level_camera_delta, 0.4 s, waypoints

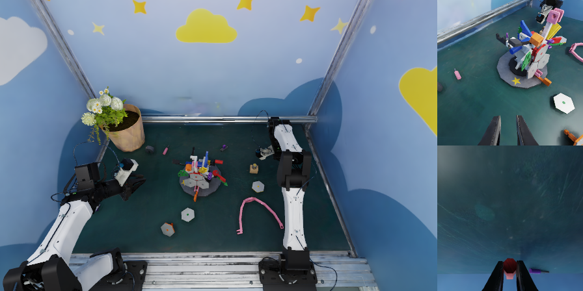R 322 851 611, 37 93 -3, 9 0 100, 12. L -294 700 407, 65 47 59, 67 0 -74, 19. Camera 889, 0 77 63, 100 0 0

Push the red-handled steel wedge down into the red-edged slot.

R439433484506495545488 L500500500500500500499
